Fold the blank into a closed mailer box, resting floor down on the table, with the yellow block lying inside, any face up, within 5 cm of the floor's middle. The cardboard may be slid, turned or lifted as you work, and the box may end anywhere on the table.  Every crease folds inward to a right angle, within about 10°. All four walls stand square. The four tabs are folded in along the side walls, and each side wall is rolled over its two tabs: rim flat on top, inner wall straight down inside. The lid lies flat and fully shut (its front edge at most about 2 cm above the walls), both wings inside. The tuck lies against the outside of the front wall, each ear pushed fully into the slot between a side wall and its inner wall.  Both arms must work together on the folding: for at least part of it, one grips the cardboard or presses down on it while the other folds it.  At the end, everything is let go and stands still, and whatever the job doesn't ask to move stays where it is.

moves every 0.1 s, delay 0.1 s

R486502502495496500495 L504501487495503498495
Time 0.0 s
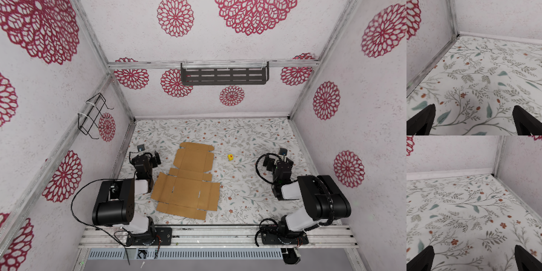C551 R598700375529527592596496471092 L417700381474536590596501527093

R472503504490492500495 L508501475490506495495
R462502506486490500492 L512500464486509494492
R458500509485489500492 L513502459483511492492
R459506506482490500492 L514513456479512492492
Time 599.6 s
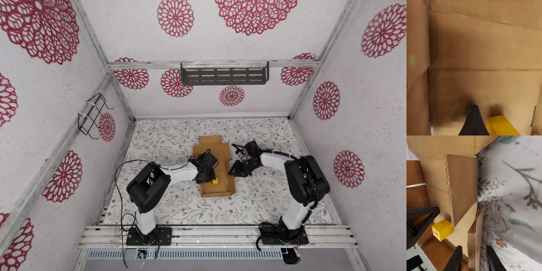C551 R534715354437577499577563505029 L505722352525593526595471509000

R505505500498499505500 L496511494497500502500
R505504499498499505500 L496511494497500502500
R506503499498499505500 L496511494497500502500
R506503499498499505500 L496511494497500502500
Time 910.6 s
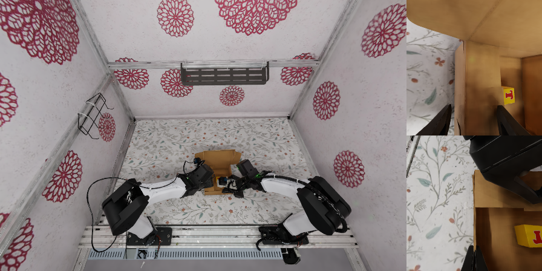C551 R520713329429570499498500600002 L502712346530581551594465501055

L491511498499500511500
L489511498499500511500
L488511497499500512500
L488511497500500512500
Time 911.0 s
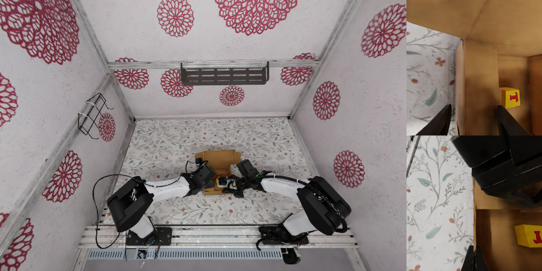C551 R520713329429570499498500600002 L502713347525582551596471501055

L487511497500500512500
L486511497499500512500
L485511498499500512500
L485510498499500512500
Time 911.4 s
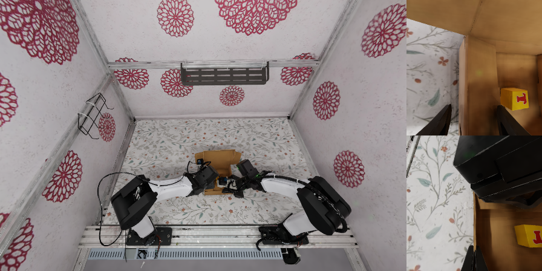C551 R520713329429570499498500600002 L501715346519584551597477501055

L484510497499500512500
L484510497499500512500
L485508497499500510500
L486507497499501508500
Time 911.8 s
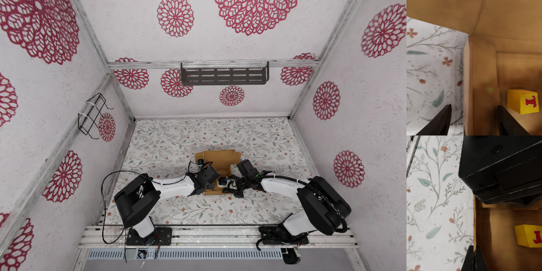C551 R520713329429570499498500600002 L500717347514585551599483501055

L488505497499501507500
L489505497499500506500
L489505497499500506500
L489505497499500506500
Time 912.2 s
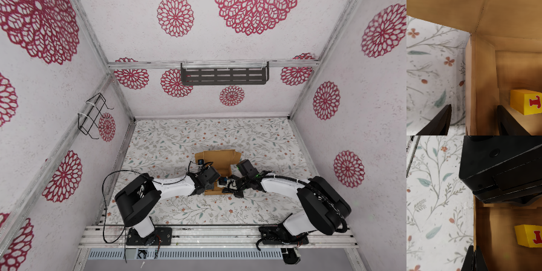C551 R520713329429570499498500600002 L499717346513585551599485501055

L489505497499500506500
L489505497499500506500
L489505497499500506500
L489505497499500506500
L491504498500500505500
L493503498500500504500
